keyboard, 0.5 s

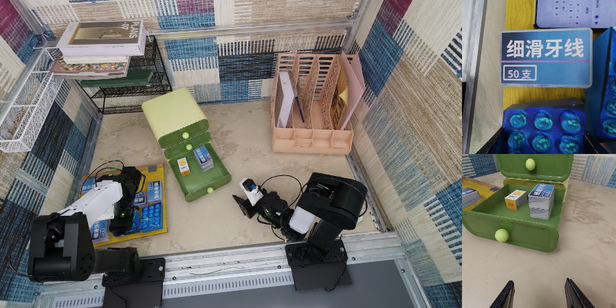R 17 833 377, -67 33 67, 71 0 71, 49. L -409 847 268, -40 90 -17, -22 9 97, 66. Camera 901, -2 84 55, 100 2 0

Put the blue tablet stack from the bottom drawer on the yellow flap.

L> d1 z15
